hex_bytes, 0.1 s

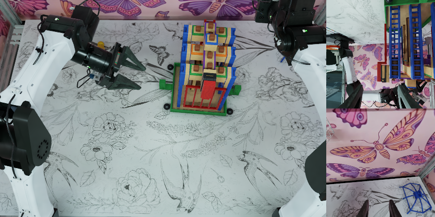R 283 567 562, 9 43 90, 100 1 -10, 29. L -66 647 371, 85 49 -17, 20 -1 98, 54. Camera 866, 0 92 40, 100 0 0

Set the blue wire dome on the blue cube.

79490187180E7FE7E7B2B80080080080080080068E
